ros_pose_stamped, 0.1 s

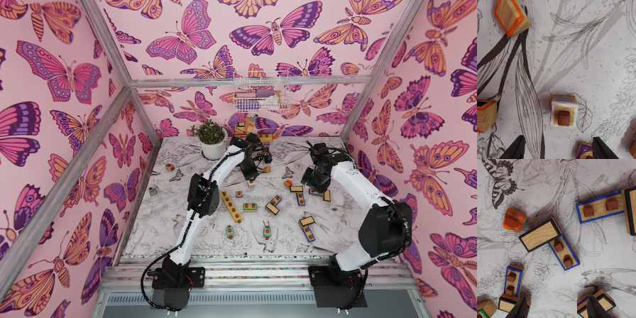R 327 -244 137, 20 4 -98, -51 -85 -14, 48. L 425 5 89, 8 -23 -97, -96 -28 -2, 53. Camera -121 59 908, 62 1 -79, -1 -100 -2
right_pose: {position: {x: 0.3271, y: -0.2443, z: 0.1374}, orientation: {x: -0.957, y: 0.272, z: -0.090, w: 0.049}}
right_gripper: {position: 0.0482}
left_pose: {position: {x: 0.4254, y: 0.0048, z: 0.0886}, orientation: {x: 0.793, y: -0.596, z: 0.102, w: 0.067}}
left_gripper: {position: 0.0533}

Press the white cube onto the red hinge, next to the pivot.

right_pose: {position: {x: 0.3333, y: -0.2453, z: 0.1475}, orientation: {x: -0.958, y: 0.257, z: -0.116, w: 0.054}}
right_gripper: {position: 0.0494}
left_pose: {position: {x: 0.4174, y: 0.0055, z: 0.0736}, orientation: {x: 0.788, y: -0.609, z: 0.075, w: 0.055}}
left_gripper: {position: 0.0531}
